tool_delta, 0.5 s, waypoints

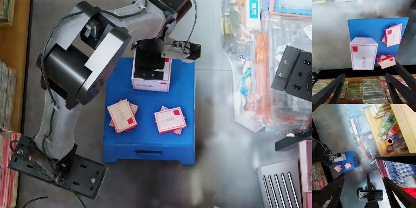R 263 676 209, 16 89 43, 94 0 -35, 92. L -9 1023 357, -4 100 -2, -6 -2 -100, 92. Camera 1459, 1 97 23, 100 -1 0

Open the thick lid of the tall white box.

L509493536503503503500
